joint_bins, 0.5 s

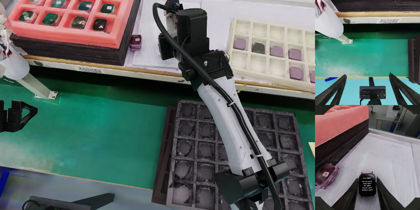R joints 28 139 148 -38 1 0, 590 8 282, 78 41 -47, 46 -89 0, 39. L joints 13 77 98 -83 7 12, 277 347 312, 48 -1 -88, 0 -100 0, 92. Camera 170 -23 699, 40 6 -92, 14 -99 0

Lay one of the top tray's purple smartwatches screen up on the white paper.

129 130 130 128 127 128 139 128 128 128 128 128 128 255
